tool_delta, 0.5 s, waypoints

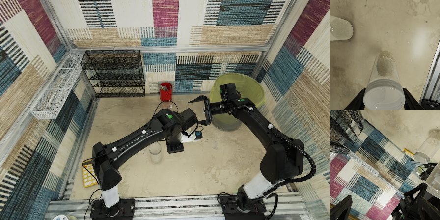R 126 604 476, -93 36 9, 15 59 -79, 94. L 39 668 335, 10 98 15, 12 14 -98, 55. Camera 885, -1 78 63, 100 1 0

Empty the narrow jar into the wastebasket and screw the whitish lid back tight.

R500500500500500500500 L509430462532518504460
